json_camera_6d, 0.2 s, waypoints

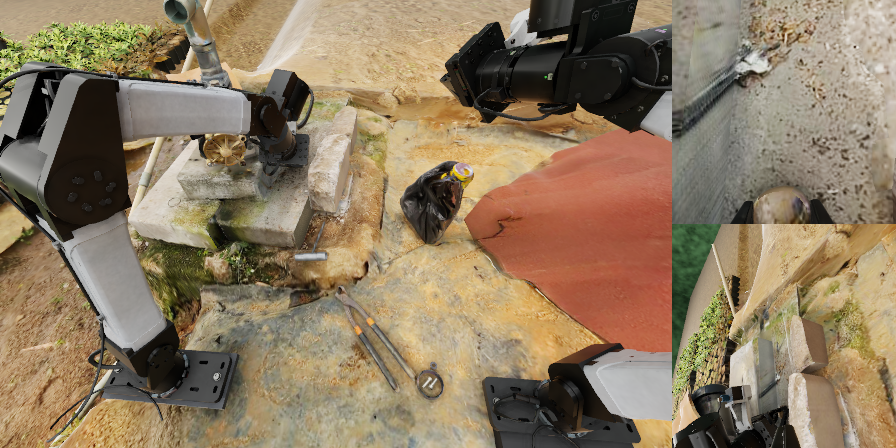R 173 -223 440, -30 -41 86, 63 60 50, 0. L -106 -154 684, 2 5 100, 100 8 -2, 33. Camera 537, -5 -63 -77
{"right": {"position": [0.173, -0.223, 0.440], "rotation": [0.718, -0.692, -0.075, 0.626, 0.596, 0.503], "gripper": 0.000}, "left": {"position": [-0.106, -0.154, 0.684], "rotation": [0.081, -0.996, 0.047, 0.997, 0.080, -0.022], "gripper": 0.033}}

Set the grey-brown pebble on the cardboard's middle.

{"right": {"position": [0.173, -0.223, 0.440], "rotation": [0.718, -0.692, -0.074, 0.626, 0.596, 0.503], "gripper": 0.000}, "left": {"position": [-0.105, -0.162, 0.662], "rotation": [0.075, -0.996, 0.058, 0.997, 0.073, -0.037], "gripper": 0.027}}
